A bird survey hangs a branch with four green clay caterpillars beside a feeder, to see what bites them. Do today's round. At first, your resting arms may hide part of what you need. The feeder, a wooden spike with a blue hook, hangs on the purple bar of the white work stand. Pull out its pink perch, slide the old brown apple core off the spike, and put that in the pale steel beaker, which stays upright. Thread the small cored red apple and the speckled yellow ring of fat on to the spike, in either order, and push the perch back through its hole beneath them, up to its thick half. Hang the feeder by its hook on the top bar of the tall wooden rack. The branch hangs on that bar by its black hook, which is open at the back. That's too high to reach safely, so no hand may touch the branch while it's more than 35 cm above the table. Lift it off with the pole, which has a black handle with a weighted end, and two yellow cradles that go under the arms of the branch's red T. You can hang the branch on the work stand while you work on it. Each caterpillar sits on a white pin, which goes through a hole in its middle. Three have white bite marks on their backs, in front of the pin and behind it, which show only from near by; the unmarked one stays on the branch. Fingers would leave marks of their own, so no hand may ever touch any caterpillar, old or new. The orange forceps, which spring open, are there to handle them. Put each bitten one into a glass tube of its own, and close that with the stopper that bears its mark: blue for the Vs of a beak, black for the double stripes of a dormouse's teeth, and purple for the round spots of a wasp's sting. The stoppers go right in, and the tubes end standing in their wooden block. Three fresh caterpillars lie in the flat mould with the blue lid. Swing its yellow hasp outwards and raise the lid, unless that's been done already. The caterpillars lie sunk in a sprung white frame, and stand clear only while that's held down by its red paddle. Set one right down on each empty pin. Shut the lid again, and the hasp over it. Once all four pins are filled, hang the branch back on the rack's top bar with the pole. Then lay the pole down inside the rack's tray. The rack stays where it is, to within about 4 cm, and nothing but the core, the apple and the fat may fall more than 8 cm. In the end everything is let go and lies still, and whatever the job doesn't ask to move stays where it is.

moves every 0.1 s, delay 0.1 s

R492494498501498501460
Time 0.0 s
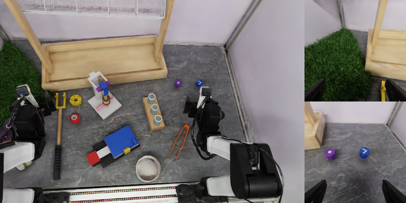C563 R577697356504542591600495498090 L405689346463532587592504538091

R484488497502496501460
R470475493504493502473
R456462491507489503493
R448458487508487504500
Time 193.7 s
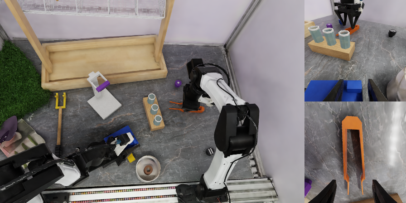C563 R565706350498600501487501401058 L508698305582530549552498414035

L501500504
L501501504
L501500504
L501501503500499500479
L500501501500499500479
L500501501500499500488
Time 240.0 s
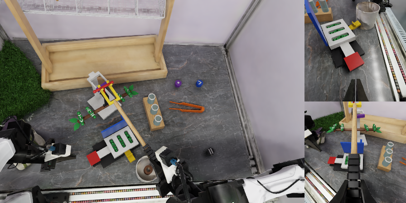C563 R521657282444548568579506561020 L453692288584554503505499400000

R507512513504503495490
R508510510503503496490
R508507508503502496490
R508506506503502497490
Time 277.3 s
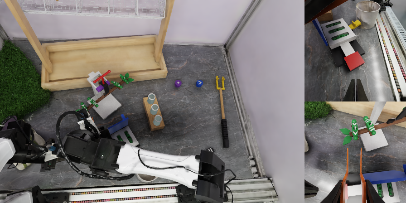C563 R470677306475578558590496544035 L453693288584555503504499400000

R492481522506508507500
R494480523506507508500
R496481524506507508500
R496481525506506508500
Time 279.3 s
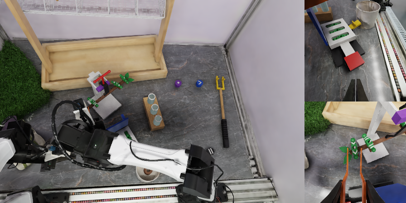C563 R465676315475573563593499538035 L453693288584555503504499400000

R503498499
R502499499
R502502499
R502504499
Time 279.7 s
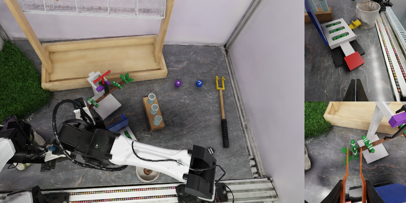C563 R465674315474572564593501538035 L453693288584555503504499400000

R502505499
R501504499
R501503499
hold
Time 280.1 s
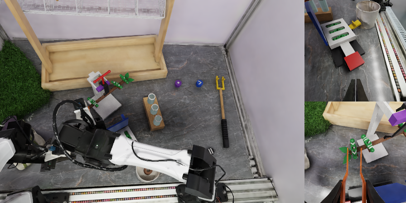C563 R465675314474573564593500538035 L453693288584555503504499400000

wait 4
R498502502
R497504504
R496506506
R495508507
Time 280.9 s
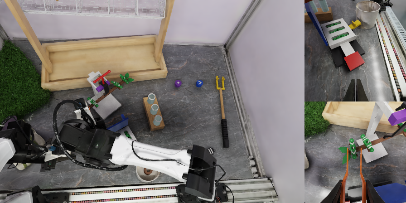C563 R466675315475573564593500537035 L453693288584555503504499400000

R494508505
R493508503
R493509501
R493509501
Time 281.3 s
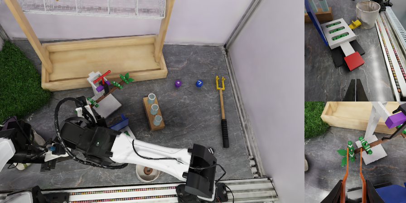C563 R466674316475572564593501536035 L453693288584555503504499400000

R493511501
R493514501
R493516501
R494519500
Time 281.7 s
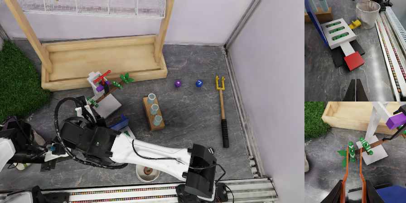C563 R465674317474572564593501536035 L453693288584555503504499400000

R496522500
R497523499499498497500
R497519500
R496515500
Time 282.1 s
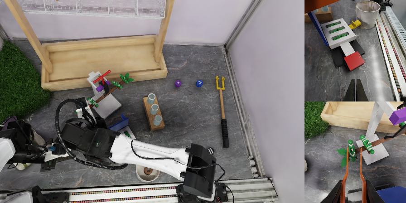C563 R465677317474572564593501536035 L453693288584555503504499400000

R495512500
R496512500
R496512500
R497511499
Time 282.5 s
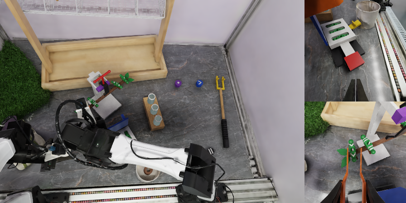C563 R465679317474572564593501537035 L453693288584555503504499400000

R498508499499499499488
R499503499499500500488
R500500500500500500493
hold
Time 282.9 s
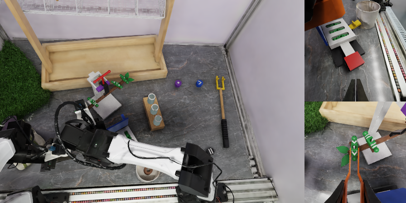C563 R464681316475573563593499538028 L453693288584555503504499400000

hold
hold
R500499500500500500506
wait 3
R501496500
R501493500
R501490499
R501487499
R502482499500500499500
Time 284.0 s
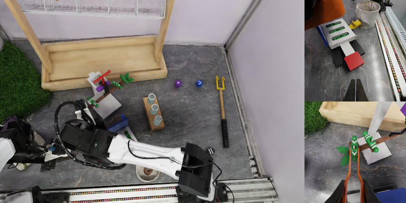C563 R464680316475573563593499538028 L453693288584555503504499400000

R503480499
R502478499
R501477500500500500500
R501482500
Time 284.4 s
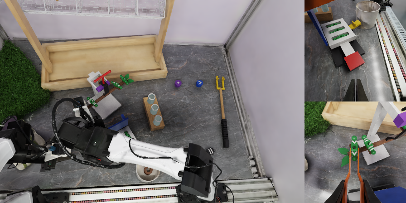C563 R464675317474573563593500538028 L453693288584555503504499400000

R502490499
R504497499
R503498499
R502497499
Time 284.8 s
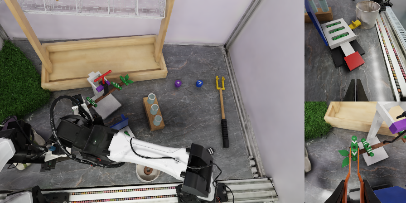C563 R464673317474573563593500538028 L453693288584555503504499400000

R502497499
R501497500
R500496500
R500496500
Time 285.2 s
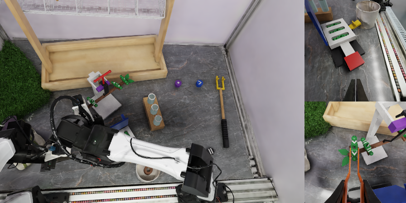C563 R464673316475573563593499538028 L453693288584555503504499400000

R500498500
hold
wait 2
R503496495498502502500
R505493490496504504500
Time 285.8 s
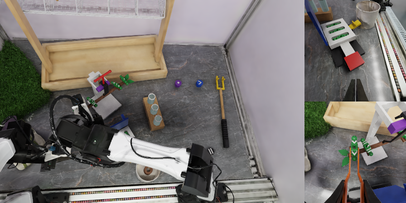C563 R464672316475573563593499538028 L453693288584555503504499400000

R512485483492508508500
R517476478488512511500
R523468477486515514500
R526463476484517517500
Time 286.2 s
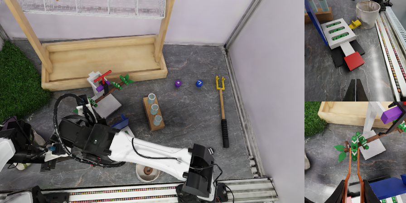C563 R468670313478578559596506528028 L453693288584555503504499400000

R529467477483518517500
R530473480482518516500
R529479483482518515500
R529482487481518514500
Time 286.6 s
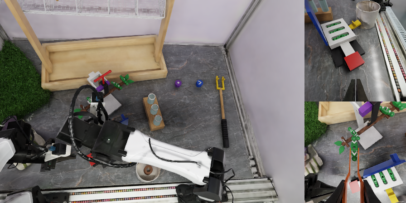C563 R475663308475582551597522513028 L453693288584555503504499400000

R529482490481518514500
R528482491482518515500
R528483492482518515500
R527484493482518516500
